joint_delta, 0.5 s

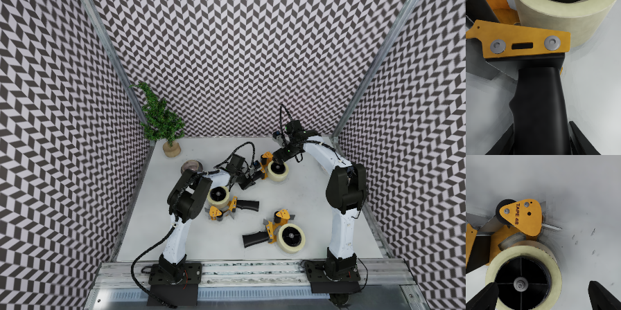R joints 13 122 108 -53 -6 -19, 490 -174 121, 35 18 -92, 54 -84 4, 87. L joints -32 123 77 -5 21 25, 413 -18 26, 31 -61 -73, -89 -45 0, 47. Camera -115 77 881, 63 0 -78, -1 -100 -1

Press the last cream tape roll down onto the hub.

R531565536400526530505 L500500500500500500490
